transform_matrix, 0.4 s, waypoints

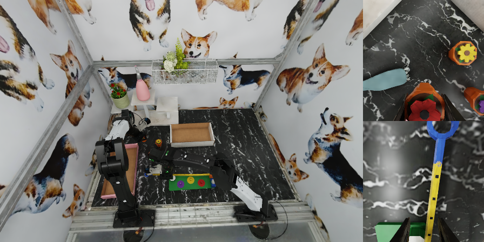R 203 161 35, -1 18 -98, 100 4 0, 36. L 438 304 93, 27 -31 -91, -73 -69 2, 41. Camera -121 78 895, 65 -3 -76, -4 -100 0
right matrix: -0.040 0.999 -0.012 0.203 0.983 0.042 0.180 0.161 0.181 -0.005 -0.984 0.035; gripper: 0.036
left matrix: 0.630 -0.728 0.271 0.438 -0.658 -0.686 -0.312 0.304 0.413 0.019 -0.911 0.093; gripper: 0.041

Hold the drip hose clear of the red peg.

right matrix: -0.324 0.944 -0.063 0.138 0.929 0.330 0.169 0.142 0.181 -0.004 -0.984 0.039
left matrix: 0.631 -0.728 0.269 0.438 -0.658 -0.686 -0.312 0.304 0.412 0.020 -0.911 0.092; gripper: 0.000
